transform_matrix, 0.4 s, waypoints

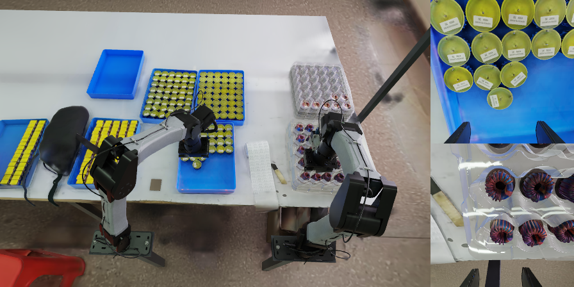R 254 -350 84, -1 2 -100, -4 -100 -2, 39. L 309 70 64, 9 -6 -99, -1 -100 6, 61. Camera -136 -14 913, 51 1 -86, 3 -100 0
right matrix: 0.999 -0.038 -0.015 0.254 -0.038 -0.999 0.017 -0.350 -0.015 -0.017 -1.000 0.084; gripper: 0.039
left matrix: 0.996 -0.014 0.085 0.309 -0.008 -0.998 -0.060 0.070 0.086 0.059 -0.995 0.064; gripper: 0.061

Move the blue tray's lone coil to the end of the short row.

right matrix: 0.999 -0.035 -0.015 0.255 -0.035 -0.999 0.008 -0.349 -0.015 -0.007 -1.000 0.074; gripper: 0.038
left matrix: 0.999 -0.009 0.052 0.306 -0.006 -0.999 -0.046 0.068 0.052 0.046 -0.998 0.029; gripper: 0.060
